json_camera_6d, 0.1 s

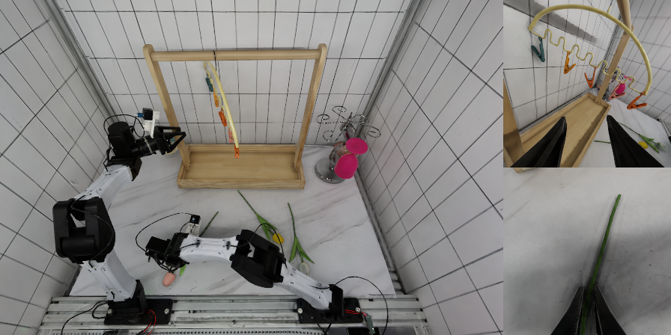R -215 284 891, 2 7 100, 98 21 -4, 13. L -253 -123 827, 83 -42 37, 54 44 -72, 55. Camera 879, 0 -64 -76
{"right": {"position": [-0.215, 0.284, 0.891], "rotation": [0.211, -0.975, 0.064, 0.977, 0.209, -0.036], "gripper": 0.013}, "left": {"position": [-0.253, -0.123, 0.827], "rotation": [-0.144, -0.794, -0.591, 0.539, 0.438, -0.720], "gripper": 0.055}}

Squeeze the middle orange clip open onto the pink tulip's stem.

{"right": {"position": [-0.211, 0.293, 0.904], "rotation": [0.199, -0.976, 0.082, 0.979, 0.195, -0.054], "gripper": 0.010}, "left": {"position": [-0.253, -0.123, 0.827], "rotation": [-0.143, -0.794, -0.591, 0.539, 0.438, -0.719], "gripper": 0.054}}
